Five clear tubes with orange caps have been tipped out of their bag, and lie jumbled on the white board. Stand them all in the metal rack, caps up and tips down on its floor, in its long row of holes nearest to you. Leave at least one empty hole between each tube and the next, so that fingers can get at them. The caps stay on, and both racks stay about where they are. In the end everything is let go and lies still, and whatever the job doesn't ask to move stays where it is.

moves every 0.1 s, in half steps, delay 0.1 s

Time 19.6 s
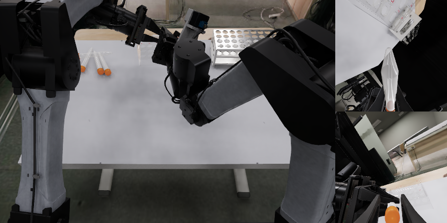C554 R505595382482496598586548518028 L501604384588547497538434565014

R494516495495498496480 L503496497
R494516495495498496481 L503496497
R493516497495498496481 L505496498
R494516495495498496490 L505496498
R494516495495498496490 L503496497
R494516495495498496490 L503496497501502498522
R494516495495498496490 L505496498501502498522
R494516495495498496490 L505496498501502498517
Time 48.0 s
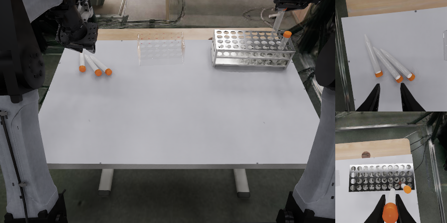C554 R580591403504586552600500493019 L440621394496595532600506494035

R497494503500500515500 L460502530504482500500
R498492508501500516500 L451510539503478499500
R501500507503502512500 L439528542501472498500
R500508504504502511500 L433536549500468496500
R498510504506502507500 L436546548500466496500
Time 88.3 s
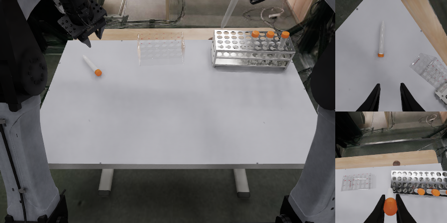C554 R548580402492574566599511499020 L452606385497596527571483568035

R549548485466496478490 L455574525491520538500
R543546489472498480490 L466576522490518535500
R535542490476498485490 L476566518490516531500
R528538491483500490490 L480556519494512523500
R523530493488500492490 L485552517493508519500
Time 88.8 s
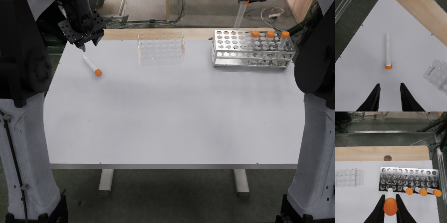C554 R554586404499582557600501501020 L447613388485595526580496560035

R520524496491500496490 L486552516495506515500
R518524499493500497490 L485554513493504515500
R512528497490500498490 L486548511493504510500
R505528494489500499490 L489542510492502507500
R503524493491498500490 L488538508493502506500
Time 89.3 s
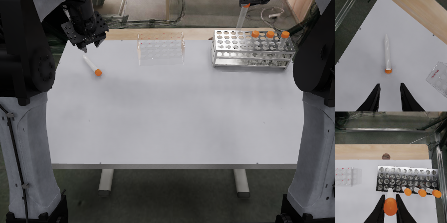C554 R555588404499583555600500501020 L446616390483595527581498558035

R504516491492500498490 L488534508495502506500
R506514492492500498490 L489530506495502506500
R506514492492500498490 L488530508495502506500
R504514491492500498490 L489530506495502506500
R505516489492500498490 L489530506495500506500
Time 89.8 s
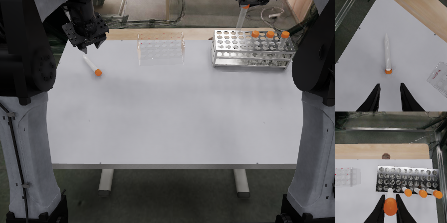C554 R555588405499584555600500501020 L446617390483595526581499558035

R505516489492500498490 L489530506495500506500
R505516489492500498490 L489530506495500506500
R505516489492500498490 L489530506495500506500
R505516489492500498490 L489530506495500506500
R505516489492500498490 L489526506497500507500
R504514491492500498490 L490516507497502505500
R503512493494500499490 L491504505
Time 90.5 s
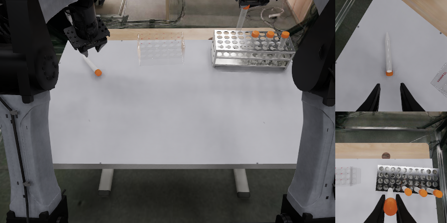C554 R555589404499584554600500501020 L446620390482595524581501558035

R504508495 L494498504
L494498504
L494498504
L494498504
L494498504
L494498504
L494498504
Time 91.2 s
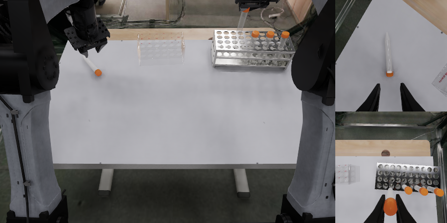C554 R556591403500586552600500501020 L446621390481595524582502557035

L494498504
L497498503
L498498504
hold
hold
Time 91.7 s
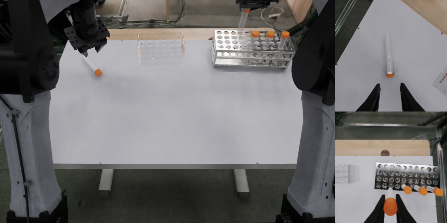C554 R556591403500586552600500501020 L445620391480595524582502557035

hold
hold
R497488501505498498509 L491506509499498497500
R498478499509498495500 L482512516498496495500
R498470499514498493500 L473526525496494494500
R496460498516500494500 L467542524491494491500
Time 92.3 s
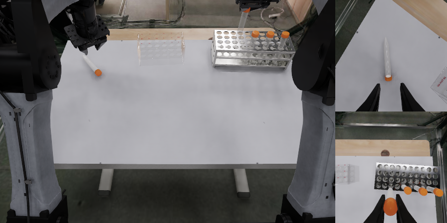C554 R556591403500586552600499502020 L444621394480595526582501558035

R498458499516500494500 L473556520489492490500
R499458506517500497500 L480566515488492488500
R497474505512500497500 L490560507490494489500
R498486504510500498500 L495550506494494489500
R498494504510500498500 L497542501495496491500
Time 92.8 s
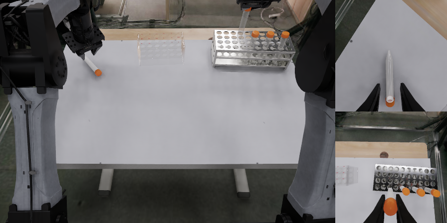C554 R557590404501584554600497502020 L438632399481596520579502561035

R498498504510500498500 L500538500497496492500
R496500505510500498500 L500534500499498493500
R497498507512500499500 L500536500498498495500
R497500507514500498500 L499536497496498494500
R497502507514502498500 L498538495496498494500
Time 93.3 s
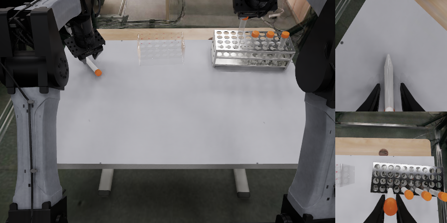C554 R557599404501585553600497502020 L438638401482596520579501562035

R497502507514500498500 L497528492495498496500
R498500510514502498500 L497514492496498498500
R498500510514502498500 L500510491
R498500508514502498500 L500510491
R497496507513502500500 L500510491
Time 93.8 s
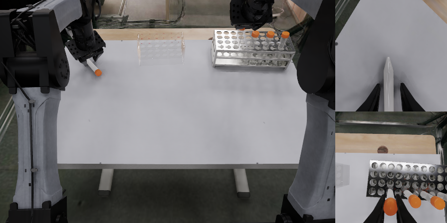C554 R557606404502585553600497502020 L437639401482596520578502562035

R497492507513500500500 L500510491
R498480504513502500500 L500510491
R498472499512504499500 L500510491
R496474498509502500500 L500510491
R496476500509502500500 L500510491
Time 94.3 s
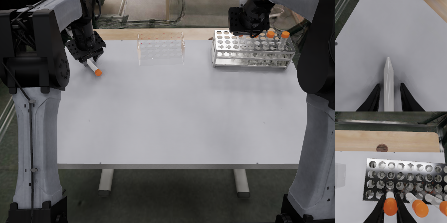C554 R557610404502585553600497502020 L437640401482596520578502562035

R496484500506502501500 L500508491
R497490501 L500508491
R496496500504502502500 L500508491
R496502500 L500508491
R494502499 L500508491
R494500499 L501506494
R493498501 L500504496
R494498499 L500504496
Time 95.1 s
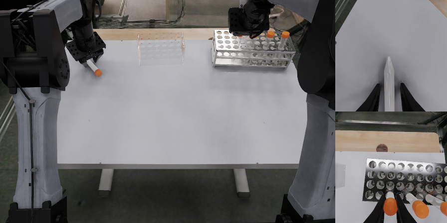C554 R557611404502585553600497502020 L437640401482597519578502562035

R494498499 L500504496
R494498499 L500504496
R494498499 L500504496
R494498499 L500504496
R494498499 L500504496
R496498498 L500504496
R495498496 L500504496
R495498496 L500504496
R498498495 L500504496
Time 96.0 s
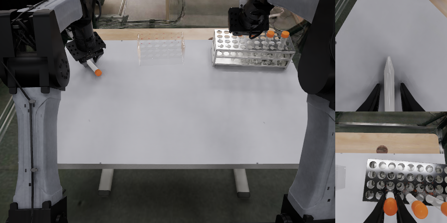C554 R557611405501584555600498501020 L437640401482597519578502562035

R498498495 L500504496
R496498494 L500504496
R496498494 L500504496
R496498494 L500504496
R495498496498500499514 L500504496498498499465
R497498497498500499513 L500504496498498499465
R497498497498500499507 L504504500501500498486
R498498495 L506504501501502498486
R497468492500500500500 L508504502501502498486
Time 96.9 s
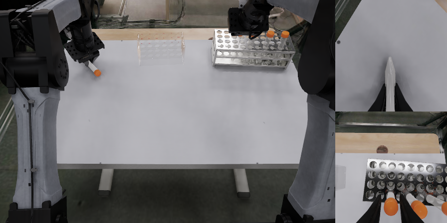C554 R557611405501584555600498501032 L436640400482597518578503563014

R497440488504500500500 L506502501
R495412482508500502500 L506470501503502499490
R493384481514500504500 L505436503507502499490
R493374477521500512523 L507404499510498493490
R491384472522500519523 L510372498514496489490
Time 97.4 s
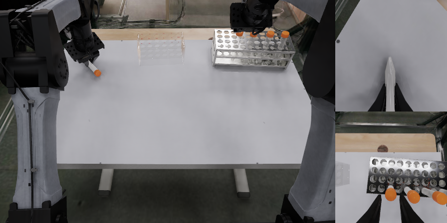C554 R557604402501583556600498500038 L437640399483597516577503563014

R467400456523500526512 L517344501522488481490
R467438467515498520500 L515356509525490485490
R450442466516496523500 L522352506525486479490
R437450469519496526500 L544366500523484475490
R424456458520496529500 L562374494521482470490
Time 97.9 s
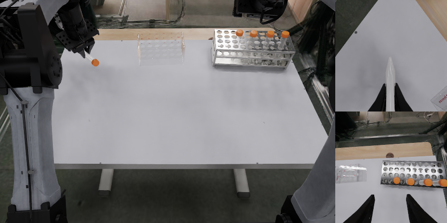C554 R553589394493576564600509500055 L438627397493598517572493569014

R430452465522496528500 L568380492520484472490
R429450472524498529500 L578390490518482471490
R427456473525498531500 L593402486515482467490
R436466477520498527500 L587416488513486471490
R432464475521498530500 L594426488512484470490
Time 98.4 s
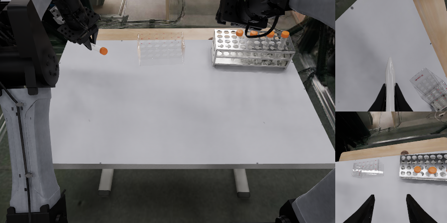C554 R540586383481569570597524503055 L448617394507598519559481578014

R430460474524498533500 L595428491512482468490
R438464478521498530500 L584432495513484471490
R432458475521496532500 L590426496514482469490
R429454476522496534500 L596422498513480466490
R438460478519496531500 L586424500513484471490
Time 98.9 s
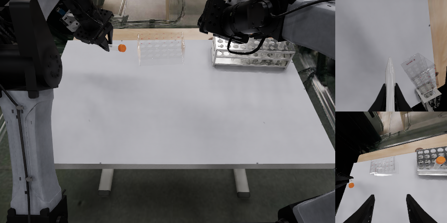C554 R528585376469560574592539507055 L462614390521596517545475586014

R435462479519496531500 L593424499511484467490
R432462484520498533500 L597426494510482465490
R442468487518498528500 L585430493510486469490
R442488502512498526500 L585426493507486470490
R443502518509498524500 L585422497508486468490
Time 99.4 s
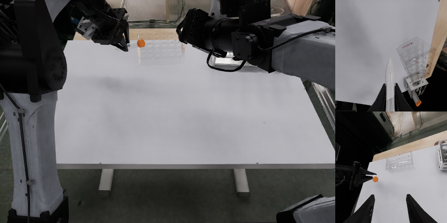C554 R515585369457549576583554513055 L477612387536592515528474592014

R446512521505496522500 L576426498509488471490
R457524531504496520500 L577426496508490473490
R472520538506498520500 L576426493507490475490
R481502535508498517500 L562428495510494478490
R476486533511498514500 L555430495511496481490
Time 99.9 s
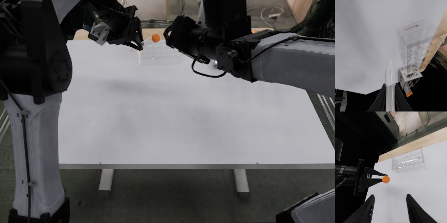C554 R508591372452545575578561513055 L487610385546588514517476596014

R473476529511498510500 L547432498512496484490
R477476527512498508500 L540434499513498486490
R485478524509498504500 L532444502513500491490
R491474520510500502500 L525450503514502493490
R492474518510500502500 L520456505513504495490
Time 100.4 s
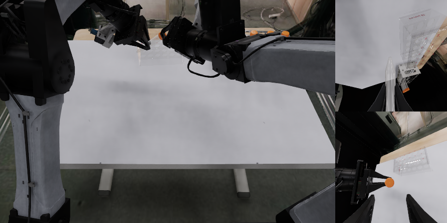C554 R507592375451543576576564513055 L491608385550586513511479597014

R494478517508500502500 L520462505512504497490
R494480517508500502500 L517468506512504497490
R495482515506500501500 L517474506512504499490
R495482515506500501500 L516474508512504499490
R495482515506500501500 L517476506510504498490
R495482515506500501500 L517474506510504498490
R495482515506500501500 L517474506510504498490
R496484514506500501500 L517474506510504498490
R498488510 L517474506510504498490
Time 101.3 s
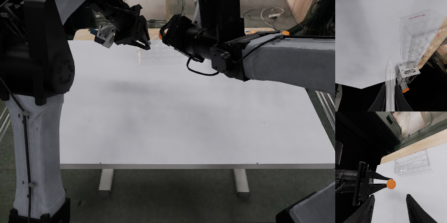C554 R506591376450541576575564514055 L491608385550586513511479597014

R499494506 L517474506510504498490
R499494506 L515476507510504498490
R498494504 L515476507510504498490
R498494504 L510476507510502498490
R498494504 L506478507509502500490
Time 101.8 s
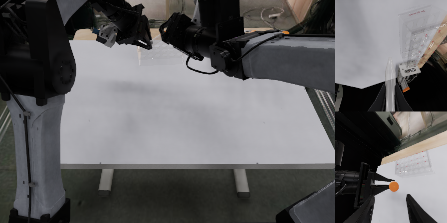C554 R506591376450541577575564515055 L492608385550586514512478597014

R500494504 L504478506507502499490
R498494504 L504480506507502499490
R498494504 L505480504507502499490
R498494504 L504484502
R500494504 L504486502
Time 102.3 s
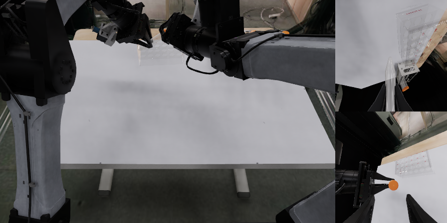C554 R506591376450541577575564515055 L492607386550585515512476596014

R500494504 L504486502
R500496504 L504486502
L504486502
L504486502
L504486502
L504486502
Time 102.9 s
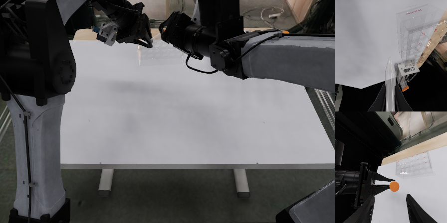C554 R506590377450540577575564515055 L492607386550585515512476596014

L502486501
L502486501
L500486500
L500486500
L500488500
L500488500
L500488500
R494502508502500501500 L500490500
R488504516 L501494498
R481516527502498501500 L501494498
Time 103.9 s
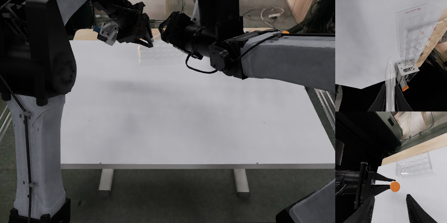C554 R505591377450540577575564516055 L493607386550585515512475596014

R479522532 L499494497
R477522531 L500494496
R476518528 L498496495
R476508524 L498496495
R480500519 L498496495
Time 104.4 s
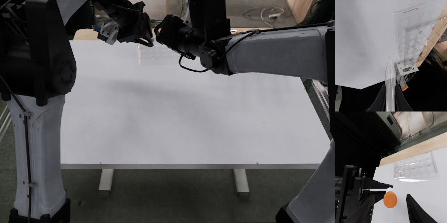C554 R502596384450541577576564515055 L493607386551585516512475596014

R490502511502498501500 L498494495
R500506504498500499500 L498496495
R503508499498500499460 L498496495
R501506498498500499460 L498494495
R501506498498500499464 L498494495
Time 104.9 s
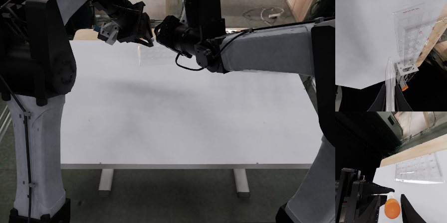C554 R501597386450540577576563516028 L493607386551585516512474596014

R499504497497498501480 L499496493
R497504497497498501481 L499496493
R497504497497498501481 L499496493
R497504497 L499496493
R497504497 L499496493
R497504497 L499496493497500501522
R497504497 L499496493497500501522
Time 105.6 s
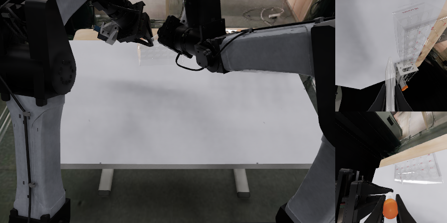C554 R501597386451540577576563516020 L493607386551585516512474596016

R499504497 L499496493497500501518
R499504497 L500496496
R499504497 L487474494500500500500
R499504497 L477454494503500499500
R511500501 L463428489505498498500
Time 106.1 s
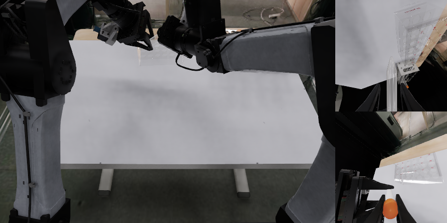C554 R501597386450540577576563516020 L493606385550585515513475596035

R524498505 L456408486508496497500
R528494506500498500490 L454414485506494496500
R539480511502500496490 L439430489503490497500
R543464511504502491490 L427448491501488498500
R540452510506502487490 L420462492496486498500
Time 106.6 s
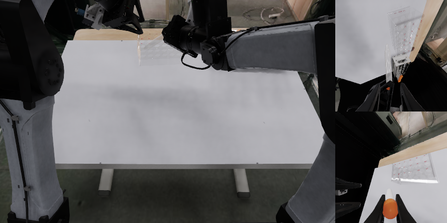C554 R505598387450542576576564514020 L486592384551583522509469595035

R550442512506506478490 L411478501496484500500
R562440513505510471490 L409488506496482500500
R567446511502512468490 L419500509496484500500
R580470513493512462490 L420518511492486498500
R586492514484510453490 L420528516490486498500
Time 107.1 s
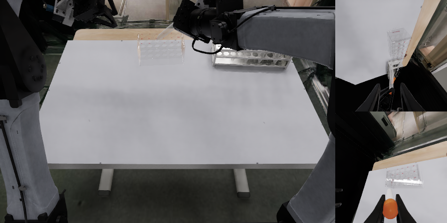C554 R513590392459548578584552512019 L468588386548583527497470595035

R597496514478508448490 L433530517490488498500
R602500514471506443490 L444538516489490499500
R606512509466504440490 L467542509488496501500
R607518503462502440490 L481540507488498501500
R582526490465500451490 L486536507490498502500
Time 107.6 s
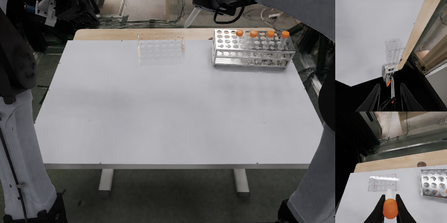C554 R527582399476562575595531505019 L460588387547583530491471595035

R578528490466498455490 L486534507490498502500
R573530490465496457490 L486534507490498502500
R567524498470498464490 L486534507490498502500
R563532498471498467490 L486534507490498502500
R554538494471498471490 L487534505490498502500
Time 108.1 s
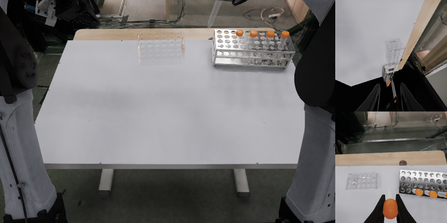C554 R538582403490575565599510503019 L460588387547583529491471595035

R544536496474498475490 L487534505490498502500
R537536497482498483490 L486534507492498503500
R529532496486498487490 L486534507492498503500
R523526498493500492490 L486534507492498503500
R518522504496500494490 L486534507490498502500
